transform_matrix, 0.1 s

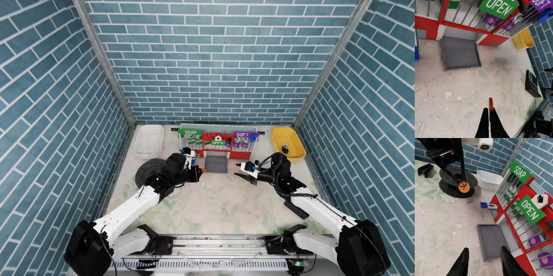R 269 -86 202, 39 87 -30, 89 -27 38, 37. L 268 81 188, 52 -64 -57, -26 -75 61, 3. Camera -126 60 893, 64 -1 -77, 0 -100 1
right matrix: -0.250 0.887 0.387 0.269 0.410 -0.266 0.873 -0.086 0.877 0.377 -0.298 0.202; gripper: 0.037
left matrix: 0.813 -0.263 0.520 0.268 0.165 -0.751 -0.639 0.081 0.559 0.605 -0.567 0.188; gripper: 0.003

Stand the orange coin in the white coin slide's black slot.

right matrix: -0.131 0.847 0.516 0.279 0.410 -0.427 0.806 -0.114 0.903 0.317 -0.292 0.200; gripper: 0.038
left matrix: 0.756 -0.233 0.612 0.302 0.147 -0.850 -0.505 0.096 0.638 0.472 -0.609 0.173; gripper: 0.000
